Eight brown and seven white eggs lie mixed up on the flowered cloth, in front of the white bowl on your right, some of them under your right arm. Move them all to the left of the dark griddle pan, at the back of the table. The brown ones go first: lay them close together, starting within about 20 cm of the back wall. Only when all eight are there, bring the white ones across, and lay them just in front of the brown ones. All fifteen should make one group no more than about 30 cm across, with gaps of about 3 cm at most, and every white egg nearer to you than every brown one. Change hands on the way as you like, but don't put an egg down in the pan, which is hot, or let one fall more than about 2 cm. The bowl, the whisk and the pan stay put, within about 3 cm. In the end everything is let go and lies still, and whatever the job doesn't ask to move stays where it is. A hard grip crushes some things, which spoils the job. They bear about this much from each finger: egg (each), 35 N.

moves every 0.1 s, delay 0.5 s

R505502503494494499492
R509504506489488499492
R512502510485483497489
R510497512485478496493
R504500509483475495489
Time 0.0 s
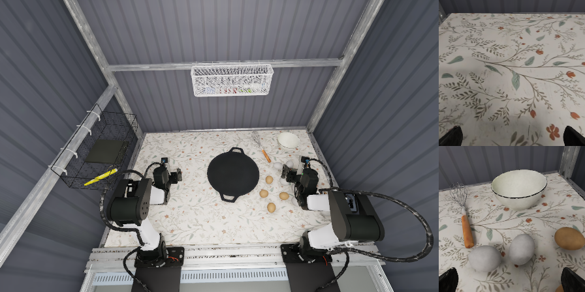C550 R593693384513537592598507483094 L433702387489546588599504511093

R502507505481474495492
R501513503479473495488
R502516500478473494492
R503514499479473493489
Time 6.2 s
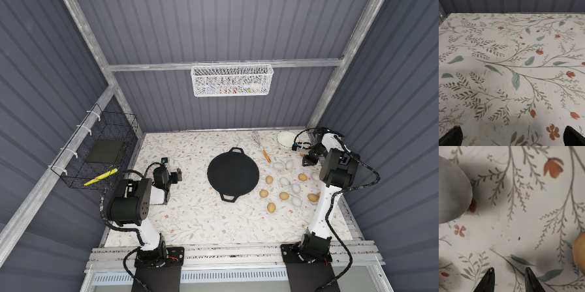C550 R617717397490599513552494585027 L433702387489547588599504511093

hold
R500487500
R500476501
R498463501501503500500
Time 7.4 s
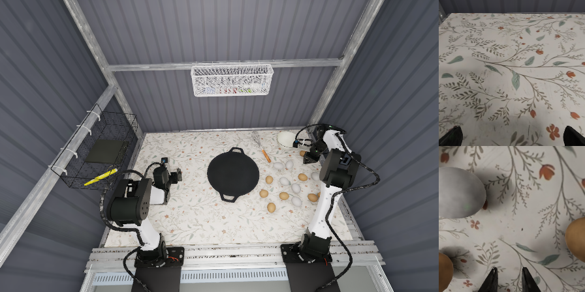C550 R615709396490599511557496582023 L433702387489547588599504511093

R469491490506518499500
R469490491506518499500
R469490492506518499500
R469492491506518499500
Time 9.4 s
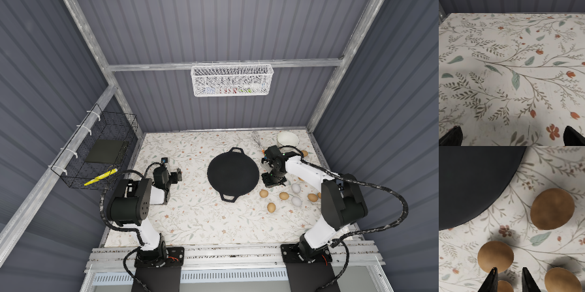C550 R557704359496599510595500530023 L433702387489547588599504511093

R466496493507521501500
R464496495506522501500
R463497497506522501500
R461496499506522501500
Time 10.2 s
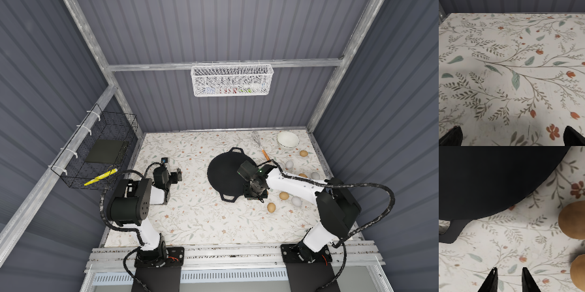C550 R533706344501599510600499499023 L433702387489547588599504511093

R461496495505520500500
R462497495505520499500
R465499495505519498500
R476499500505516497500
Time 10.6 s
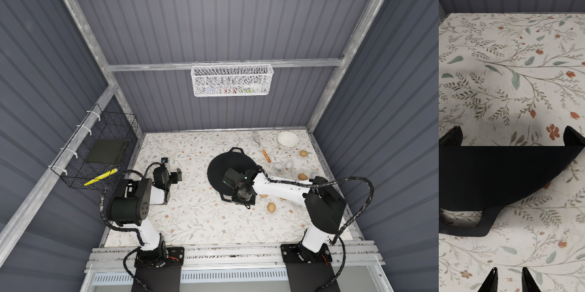C550 R521706339503599510599499483023 L433702387489547588599504511093

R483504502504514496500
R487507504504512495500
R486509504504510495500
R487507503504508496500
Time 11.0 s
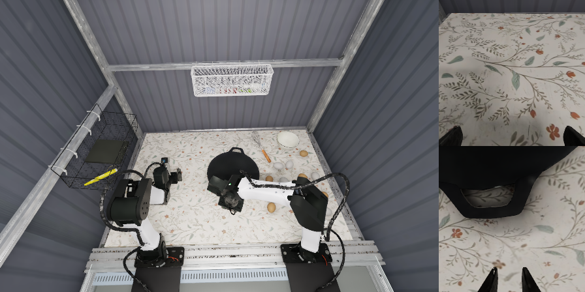C550 R508707334506599510595498469023 L433702387489547588599504511093

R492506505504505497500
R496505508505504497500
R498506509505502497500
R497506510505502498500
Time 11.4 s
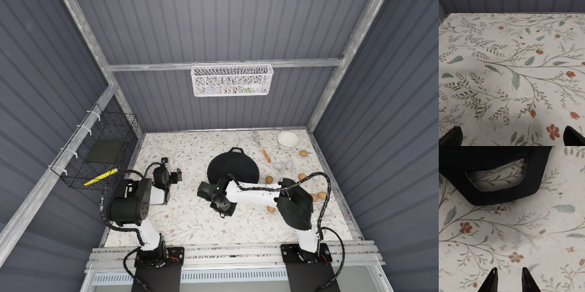C550 R502710332510599508590494458023 L433702387489547588599504511093

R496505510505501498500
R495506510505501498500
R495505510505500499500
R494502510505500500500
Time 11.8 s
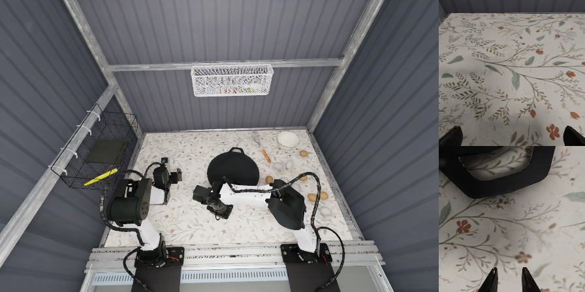C550 R500713331513599507588492453023 L433702387489547588599504511093

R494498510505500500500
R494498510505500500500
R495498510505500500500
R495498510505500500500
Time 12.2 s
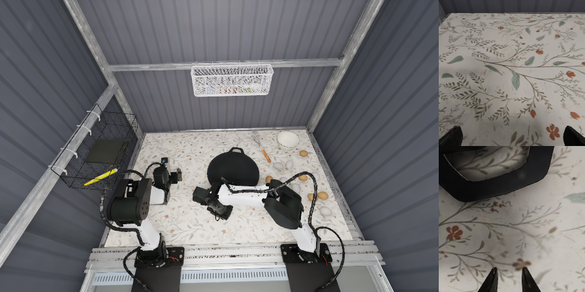C550 R500716331516599506587489453023 L433702387489547588599504511093

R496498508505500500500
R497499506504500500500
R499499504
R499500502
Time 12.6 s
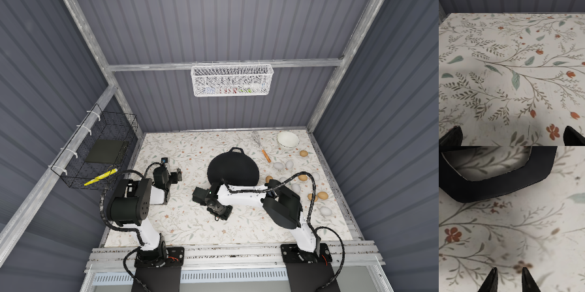C550 R500717331516599506587489453023 L433702387489547588599504511093

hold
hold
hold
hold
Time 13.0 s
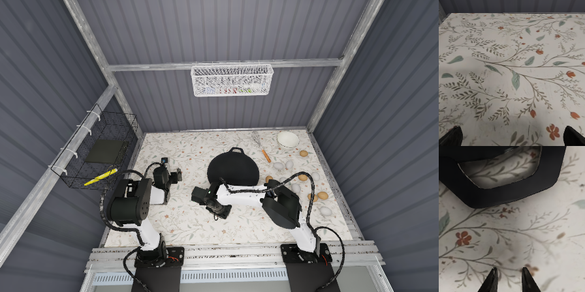C550 R499716333516598510587490452023 L433702387489547588599504511093

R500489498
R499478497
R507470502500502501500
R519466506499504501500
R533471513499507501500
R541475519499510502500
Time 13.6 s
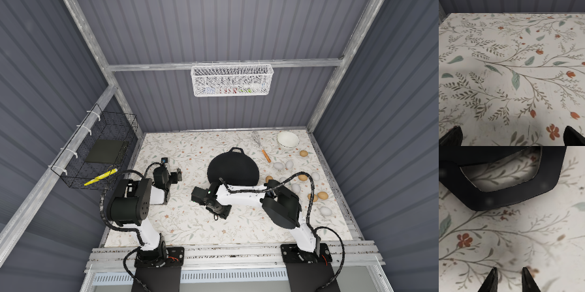C550 R499716333517598511587491452023 L433702387489547588599504511093

R547485523499512502504
R547492523499512502500
R542495521499511504506
R538494522500511505500
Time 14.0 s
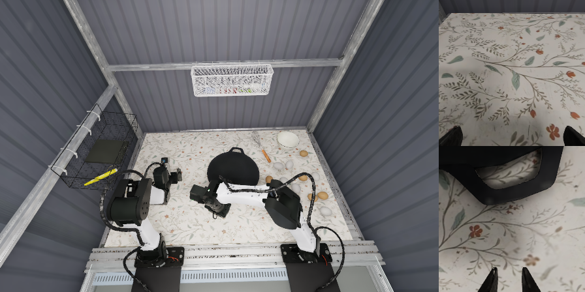C550 R499710334515598511587492451023 L433702387489547588599504511093

R536493523500510506505
R535494523500510507500
R536495521500509507505
R536495521501509507500
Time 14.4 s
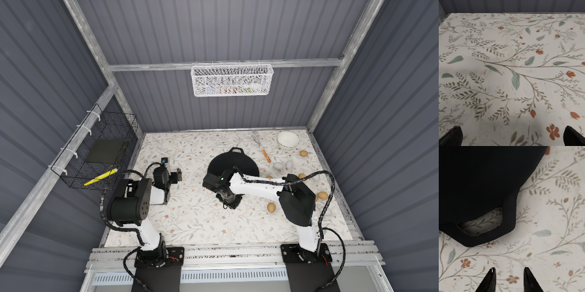C550 R511706341516598509581492441026 L433702387489547588599504511093

R535495521501509506506
R534495521501509506500
R534496521501508506505
R535496520501508506500
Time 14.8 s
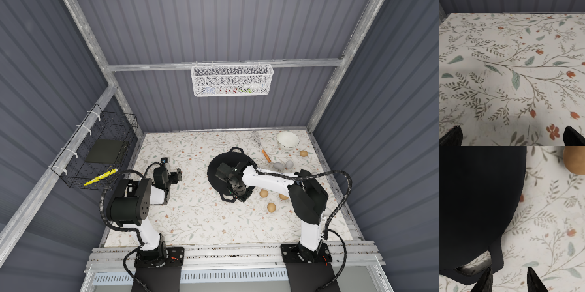C550 R525706350515599508570495429033 L433702387489547588599504511093

R535496520502508507505
R534495521502508507500
R534496521503508506506
R533496521503508506500
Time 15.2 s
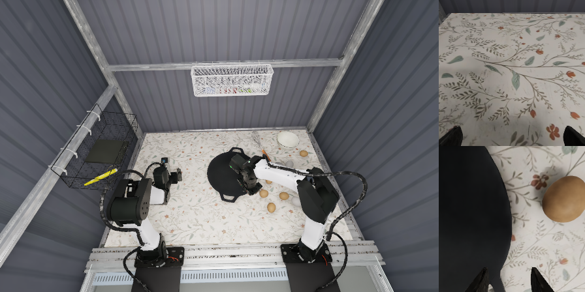C550 R537706358513599507561498420040 L433702387489547588599504511093

R533496521503508506505
R534495521503508506500
R534495522503508506500
R533495523504508506500
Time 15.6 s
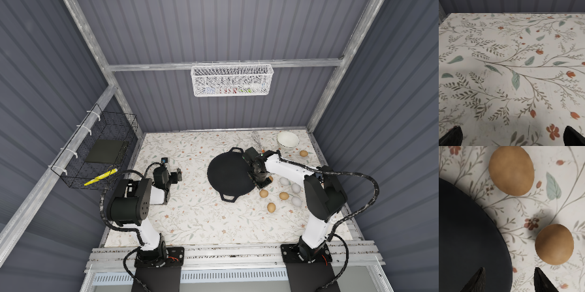C550 R550705365510599507550501413046 L433702387489547588599504511093

R531495526504508506500
R530495528505508506500
R531496530505508506500
R532498529505508505500
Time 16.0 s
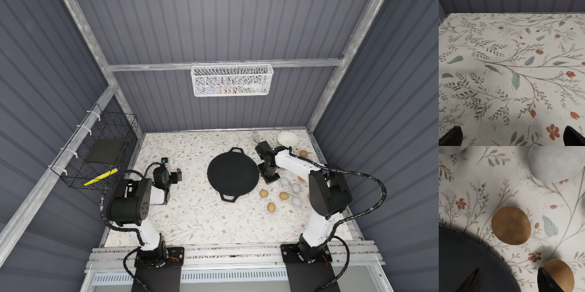C550 R562705372509599508538504408051 L433702387489547588599504511093

R532497529505508505500
R531497529505508505500
R532496529505508505500
R533496529505508505500
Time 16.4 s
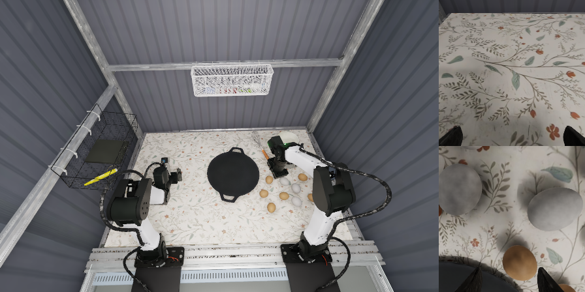C550 R574705379507599509526507404051 L433702387489547588599504511093

R533496529506508504500
R533497529506508504500
R533497529506508504500
R534497529506509504500
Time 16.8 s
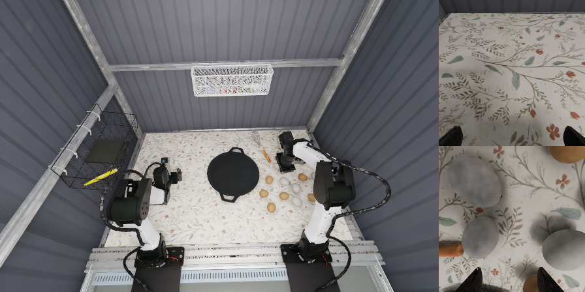C550 R585705387506599511514510401051 L433702387489547588599504511093

R535496529506510504500
R535496528506510504500
R535496527505511504500
R534497524504511504500
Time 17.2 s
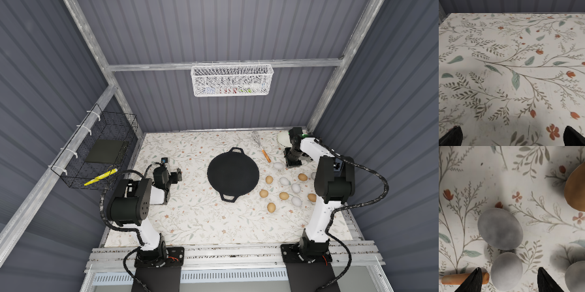C550 R597705395506599514502513401051 L433702387489547588599504511093

R523497516503508504500
R520498512503507503500
R517498510502506503500
R518497513503506503500
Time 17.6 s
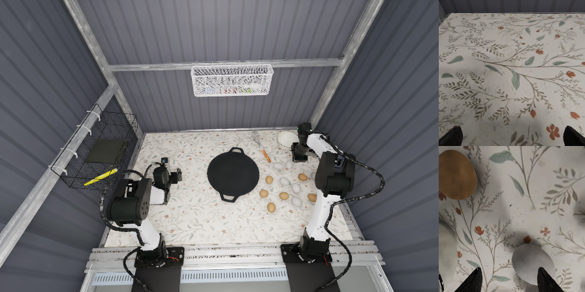C550 R609705404506598518491518402051 L433702387489547588599504511093

R519497511503505503500
R516498508502504503500
R513498506502503503500
R510498507502503503500
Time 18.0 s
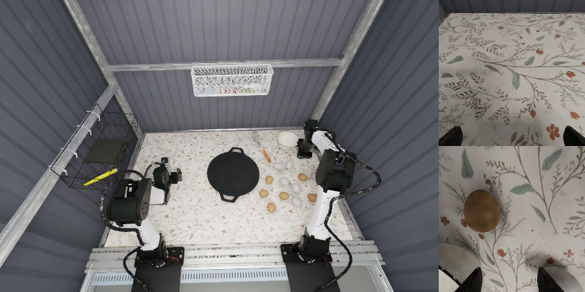C550 R617705409507598520482521404051 L433702387489547588599504511093

R510498505502502503500
R510497506502502503500
R511498505502502503500
R509498505502502503500
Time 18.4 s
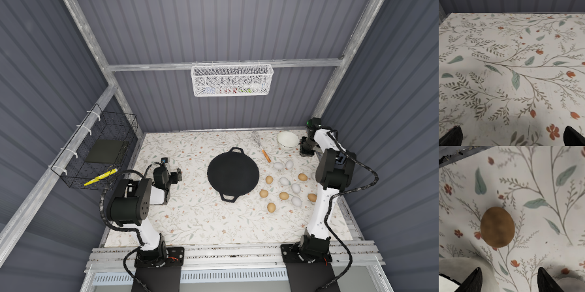C550 R622705412508598521478522405051 L433702387489547588599504511093

R507498503501501502500
R504498502
R503498501
R503498500
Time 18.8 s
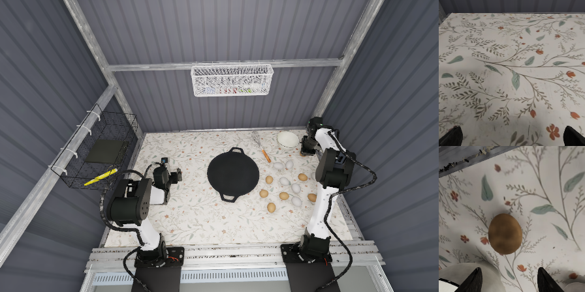C550 R624705414508597521475522406051 L433702387489547588599504511093

R503498501
R503498501
R503498501
R503498501
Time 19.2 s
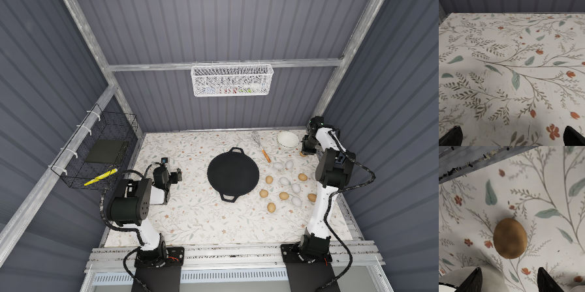C550 R626705415508597521474522406051 L433702387489547588599504511093

R501498501
R500498501
R499498502
R500498501
R500498501
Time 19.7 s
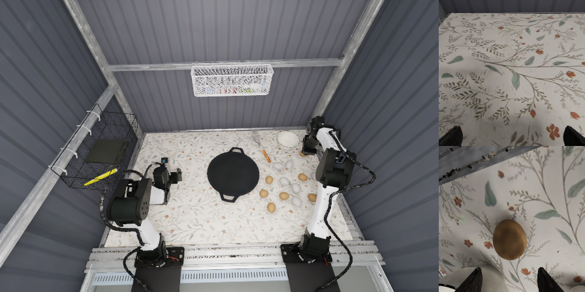C550 R626705415507597521474522406051 L433702387489547588599504511093

R500498501
R500498501
R500498501
R500498501
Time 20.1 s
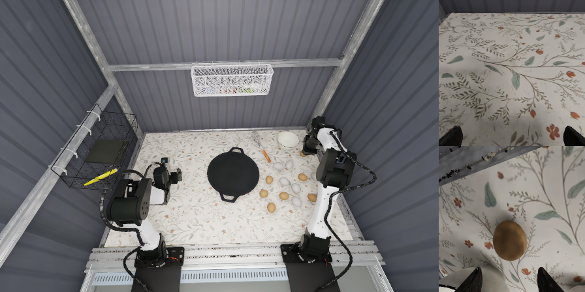C550 R626705415506597521473522406051 L433702387489547588599504511093

R500498501
R500498501
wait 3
R503508504500500500500
R505517507498499501500
R505527509497499501500
R504538508495499502500
R502537501494499502500
R502528500495499502500
R502516500497500501500
R502508500
R502508498
R501510496
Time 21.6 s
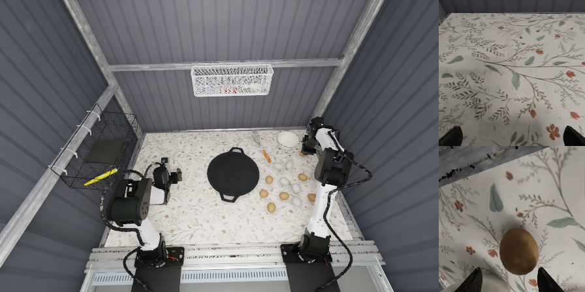C550 R627709419506597522474523406051 L433702387489547588599504511093

R501510496498500501495
R501510496497500501495
R501510496497500501494
R500509497498500501494
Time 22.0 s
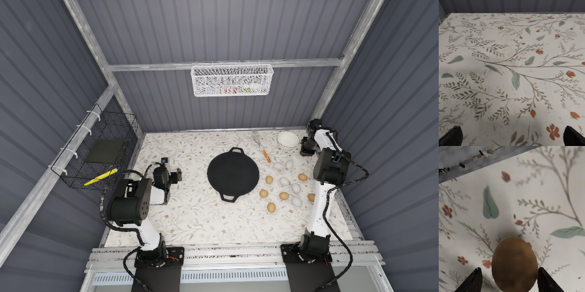C550 R627713420506598520474520406051 L433702387489547588599504511093

R500504497498500501494
R499500498499500501494
R499499499500500500494
R499500499500500500495
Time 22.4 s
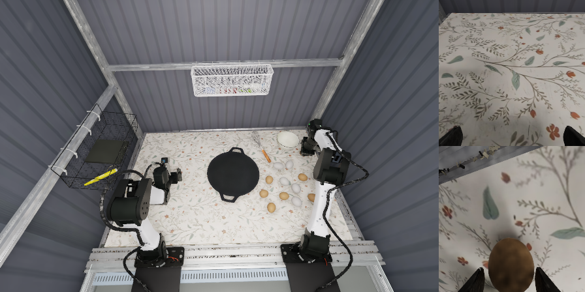C550 R628714420506598519474520406047 L433702387489547588599504511093

R499500499500500500495
R499488499500500500507
R499477499
R497464497500497500500
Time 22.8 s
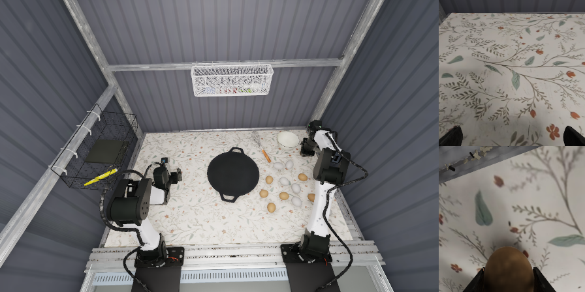C550 R628716419505598518474519405041 L433702387489547588599504511093

R496454498501495500500
R486458489501492500500
R477462481501490500500
R468470473502488500500
